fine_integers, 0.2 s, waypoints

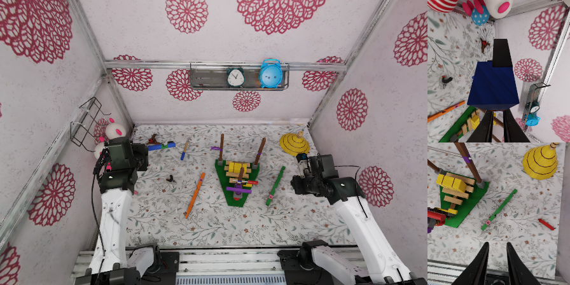R 248 -272 204, 49 6 -87, 13 -99 0, 29. L 354 340 291, 83 -1 -55, 55 -3 83, 17. Camera -93 83 909, 62 -3 -79, -2 -100 2
24848,-27195,20352,-30001,-2036,-7943,2909,35445,34019,29114,16555,15986,8813,1656

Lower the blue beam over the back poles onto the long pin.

24851,-27217,20357,-30006,-2047,-7945,2980,40810,29008,36071,14743,13148,10294,0
